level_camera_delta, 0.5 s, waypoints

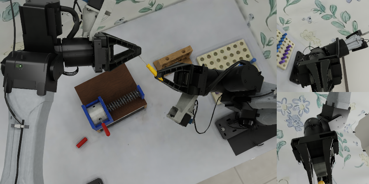R 49 565 173, -90 -43 -4, 41 -83 -38, 6. L -10 517 215, 96 24 15, 28 -80 -52, 28. Camera 899, 0 97 23, 100 0 0

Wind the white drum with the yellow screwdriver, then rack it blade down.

R511517517475503500494 L484493503510499508499
